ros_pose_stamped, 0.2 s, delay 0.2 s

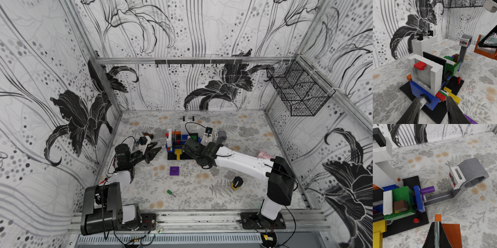R 316 -47 184, 76 -20 -62, -27 -96 -1, 4. L 319 213 177, 61 -78 -15, -78 -62 0, 33. Camera -129 58 895, 64 0 -77, -1 -100 -1
right_pose: {position: {x: 0.3165, y: -0.0468, z: 0.1840}, orientation: {x: 0.892, y: -0.125, z: 0.431, w: 0.053}}
right_gripper: {position: 0.0041}
left_pose: {position: {x: 0.3186, y: 0.2132, z: 0.1768}, orientation: {x: 0.684, y: -0.330, z: 0.586, w: 0.284}}
left_gripper: {position: 0.0331}

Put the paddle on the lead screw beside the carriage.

right_pose: {position: {x: 0.3250, y: 0.0221, z: 0.1885}, orientation: {x: 0.892, y: -0.040, z: 0.449, w: 0.002}}
right_gripper: {position: 0.0000}
left_pose: {position: {x: 0.3185, y: 0.2130, z: 0.1766}, orientation: {x: 0.684, y: -0.330, z: 0.585, w: 0.285}}
left_gripper: {position: 0.0338}
